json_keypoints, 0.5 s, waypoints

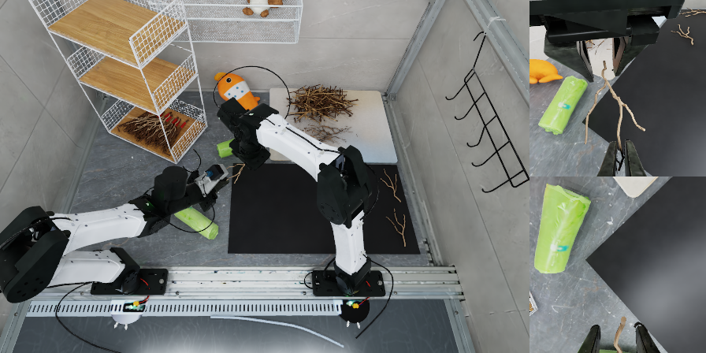R 327 -16 140, 25 8 -97, -65 -72 -22, 27. L 256 51 134, 59 -70 -39, -80 -55 -23, 6. Camera -173 -47 891, 51 -2 -86, 0 -100 3
{"right": {"points": [297.8, -25.3, 256.1, 342.8, 0.8, 145.4, 312.2, -33.0, 134.9]}, "left": {"points": [184.7, 135.3, 181.0, 245.2, 43.7, 130.8, 266.1, 58.0, 136.7]}}

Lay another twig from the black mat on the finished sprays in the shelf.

{"right": {"points": [300.2, -51.9, 278.4, 341.2, -22.5, 166.9, 315.3, -61.3, 157.4]}, "left": {"points": [181.5, 148.1, 179.8, 244.6, 58.2, 130.2, 260.6, 69.2, 134.8]}}
